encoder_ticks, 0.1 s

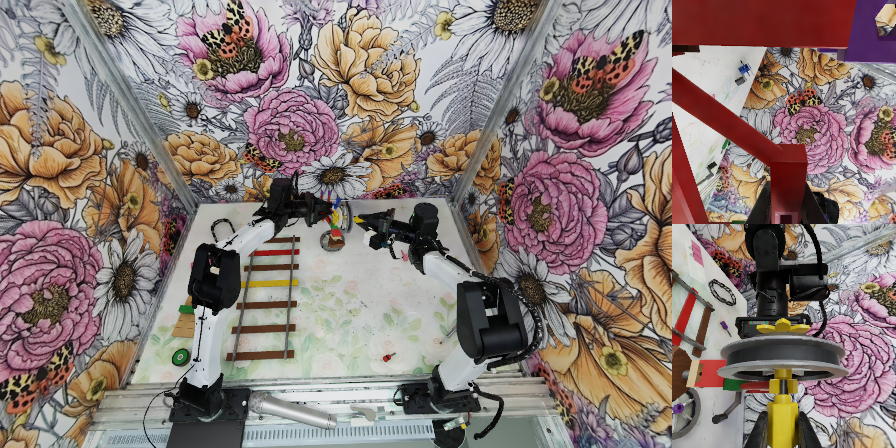R joints 6 97 58 31 -59 -72, 421 -113 267, 42 90 -7, 39 -11 91, 19. L joints -20 133 108 1 55 -92, 520 -29 215, 23 -95 -22, 39 -12 91, 16. Camera -98 -26 885, 63 -1 -77, -3 -100 0
2119,3147,2707,2405,1380,1229,19,1822,3556,3278,2063,2672,1003,16

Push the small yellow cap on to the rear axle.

2106,3164,2720,2391,1412,1225,0,1825,3561,3287,2057,2692,1006,0
